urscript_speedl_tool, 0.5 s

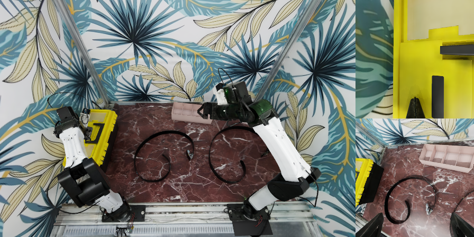R 146 525 445, -46 70 55, 89 38 25, 89. L -479 695 436, -36 82 44, 92 40 0, 0. Camera 891, 2 79 61, 100 -2 0

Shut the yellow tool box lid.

speedl(in_tool([0.000, 0.000, 0.000, 0.00, 0.00, 0.00]), a=5) # right
rq_move(10) # right
speedl(in_tool([-0.004, 0.000, 0.005, 0.00, 0.00, 0.00]), a=5) # left
rq_move(255) # left
